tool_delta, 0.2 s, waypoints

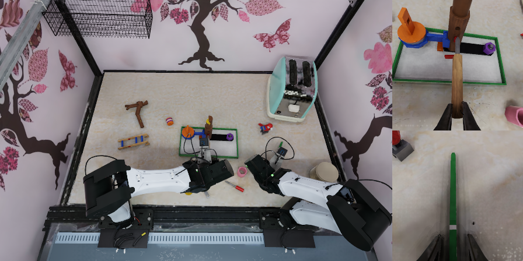R 319 902 329, 37 72 58, 85 0 -53, 34. L 49 822 331, 14 69 71, 98 -17 -4, 13. Camera 918, 0 87 49, 100 0 0

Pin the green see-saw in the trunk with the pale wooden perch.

R500500500500500500466 L500500500500500500487
